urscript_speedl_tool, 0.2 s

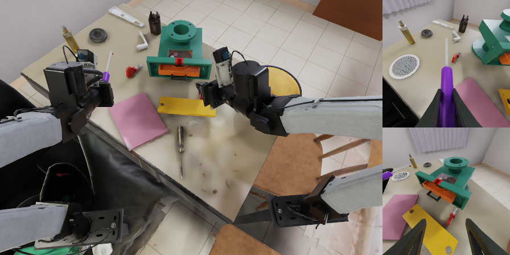R 71 460 400, -49 42 77, 85 1 53, 72. L -249 485 392, -1 55 84, 100 -1 2, 21. Camera 605, 4 89 46, 100 -4 0

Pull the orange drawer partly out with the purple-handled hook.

speedl(in_tool([-0.001, -0.068, 0.026, -0.36, -0.15, 0.11]), a=5) # right
rq_move(57) # right
speedl(in_tool([0.065, -0.053, 0.124, 0.02, 0.01, -0.02]), a=5) # left
rq_move(255) # left
